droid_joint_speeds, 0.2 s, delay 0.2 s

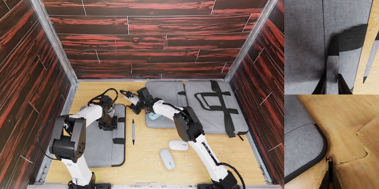R joints 38 151 120 -13 -18 -16, 489 133 18, 35 65 -68, 88 -48 -1, 8. L joints -9 102 63 -44 12 -13, 319 224 44, 7 -22 -97, 5 -97 23, 18. Camera -124 50 905, 63 1 -78, 1 -100 -1

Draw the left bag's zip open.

[-0.02, 0.00, 0.02, -0.03, -0.01, -0.01, 0.76, -0.01, 0.00, 0.00, 0.00, 0.00, -0.01, 1.00]
